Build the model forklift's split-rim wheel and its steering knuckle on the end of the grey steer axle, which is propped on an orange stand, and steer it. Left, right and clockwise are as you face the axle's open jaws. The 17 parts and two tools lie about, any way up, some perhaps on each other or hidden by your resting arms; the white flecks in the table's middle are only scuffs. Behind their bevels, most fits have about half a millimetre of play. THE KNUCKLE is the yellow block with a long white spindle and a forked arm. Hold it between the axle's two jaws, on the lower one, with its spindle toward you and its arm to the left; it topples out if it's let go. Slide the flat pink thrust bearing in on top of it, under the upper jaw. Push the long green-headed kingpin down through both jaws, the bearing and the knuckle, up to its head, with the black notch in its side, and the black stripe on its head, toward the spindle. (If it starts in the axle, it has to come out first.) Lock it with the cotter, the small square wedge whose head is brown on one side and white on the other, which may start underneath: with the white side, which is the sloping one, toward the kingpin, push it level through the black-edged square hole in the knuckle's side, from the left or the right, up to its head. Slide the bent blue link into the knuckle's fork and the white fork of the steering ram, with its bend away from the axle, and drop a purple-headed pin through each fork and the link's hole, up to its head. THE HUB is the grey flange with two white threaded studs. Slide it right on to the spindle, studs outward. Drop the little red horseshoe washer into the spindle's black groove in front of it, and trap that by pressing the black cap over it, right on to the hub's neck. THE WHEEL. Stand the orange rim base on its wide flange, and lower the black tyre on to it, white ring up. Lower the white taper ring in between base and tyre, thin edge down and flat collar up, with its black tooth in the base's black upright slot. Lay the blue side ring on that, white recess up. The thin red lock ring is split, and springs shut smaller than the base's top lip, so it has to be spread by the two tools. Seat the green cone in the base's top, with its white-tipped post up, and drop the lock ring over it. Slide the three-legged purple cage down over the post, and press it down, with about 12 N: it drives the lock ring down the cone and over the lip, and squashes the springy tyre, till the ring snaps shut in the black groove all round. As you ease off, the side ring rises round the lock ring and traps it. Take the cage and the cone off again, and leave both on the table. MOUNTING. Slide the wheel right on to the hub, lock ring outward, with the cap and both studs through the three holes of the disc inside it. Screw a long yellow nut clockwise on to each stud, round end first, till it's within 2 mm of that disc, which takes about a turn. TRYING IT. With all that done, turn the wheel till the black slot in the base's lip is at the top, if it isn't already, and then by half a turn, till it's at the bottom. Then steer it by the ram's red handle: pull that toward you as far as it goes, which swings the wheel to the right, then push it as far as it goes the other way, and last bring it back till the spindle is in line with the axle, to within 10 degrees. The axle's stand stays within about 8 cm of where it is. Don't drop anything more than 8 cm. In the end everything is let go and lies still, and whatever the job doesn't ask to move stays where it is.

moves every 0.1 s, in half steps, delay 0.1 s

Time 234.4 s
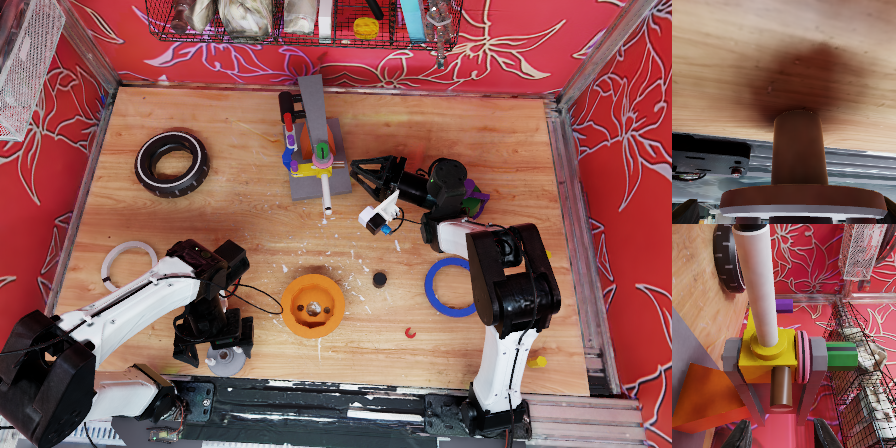C568 R508688354407499538501400499036 L447714264506586449599504517092

L509510508508496497500
L508506511508496497500
L507504510505498496500
L506502508505498496500
L506502508
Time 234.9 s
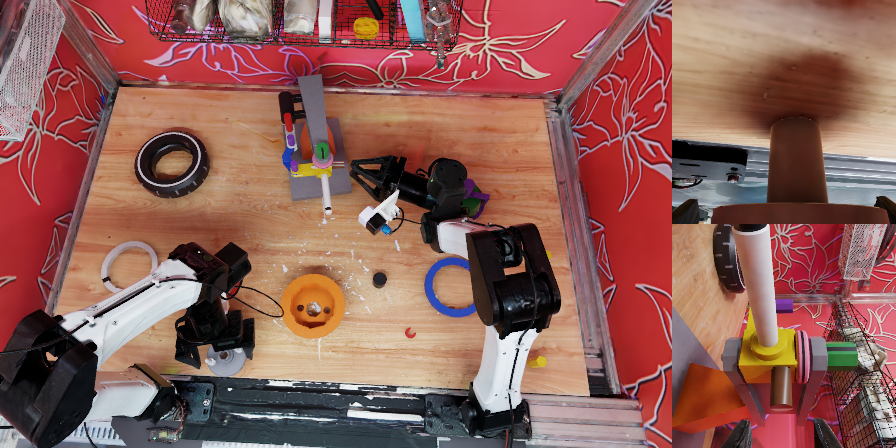C568 R508688354407499538501400499036 L448715264506586449599503517092

L506502508
L504502505
L502500503
hold
hold
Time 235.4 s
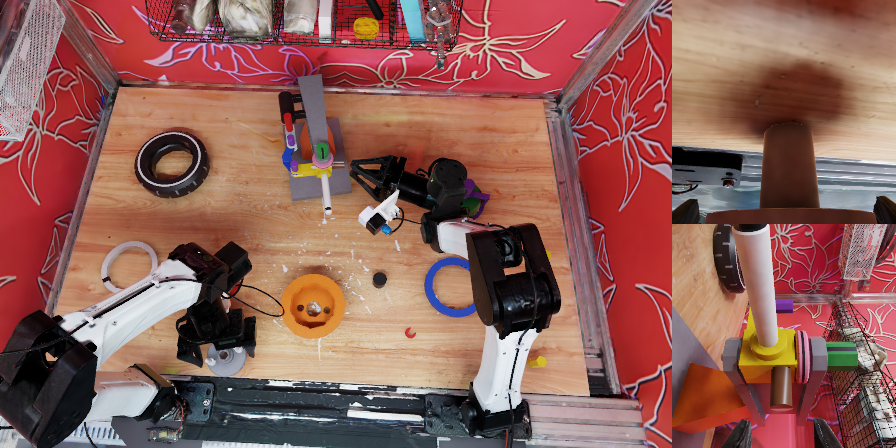C568 R508688354407499538501400499036 L449716265507587451598502518092

L500500500500500500460
L500500500500500500460
L500500500500500500460
L499500498498500501460
L499500498498500501460
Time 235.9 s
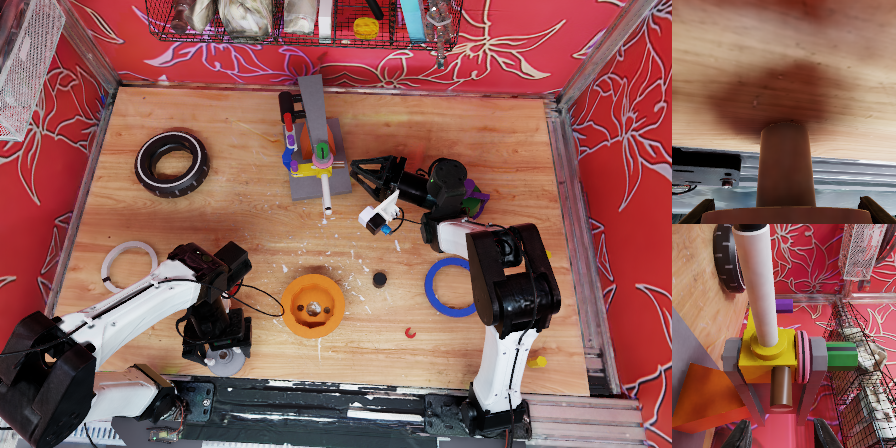C568 R508688354407499538501400499036 L449716265508587451598501518075

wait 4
R510496493488510504500
R521492484477520510500
R527486477470528513500 L501470502501500502490
R531476481469532516500 L504440505504502502490
R524476492480526513500 L505440506
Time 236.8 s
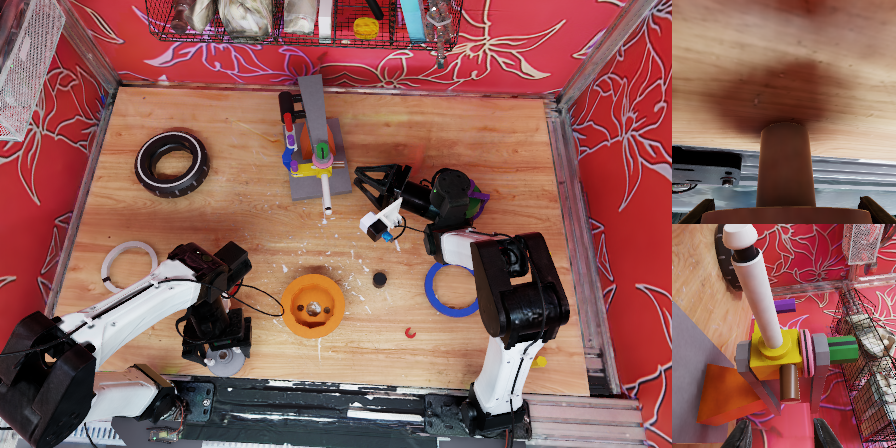C568 R511689350411501545504401511036 L449715265508587451598502518075

R525480496478526514500 L512428513514502505490
R526488495475528514500 L514426515517504509490
R522490493476524511500 L512432516518504511490
R526484491474526512500 L520436530528504511490
R527486489471530515500 L523442537535504516490
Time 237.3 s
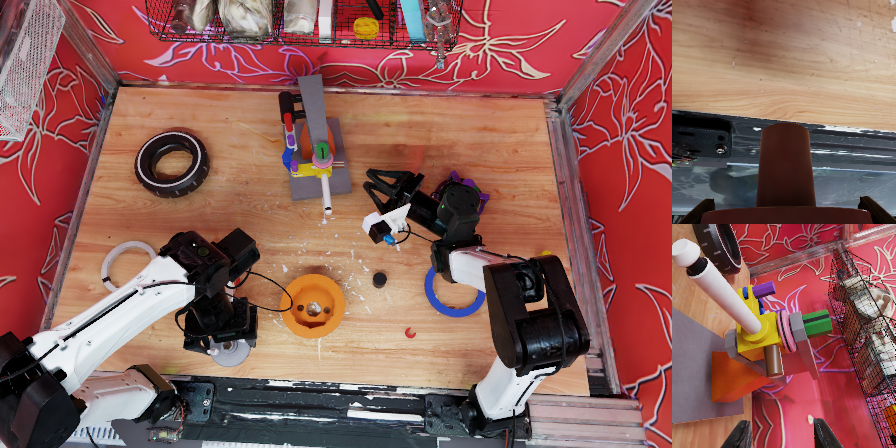C568 R516685348419503558514404524036 L454702269506592460599500515075

R523498490474524512500 L520456533531502514490
R523500490470526513500 L525460543536502515490
R527500489465530514500 L527468549541500517490
R534498482461534515500 L540468563550504520490
R535494481461536517500 L549470571555504519490
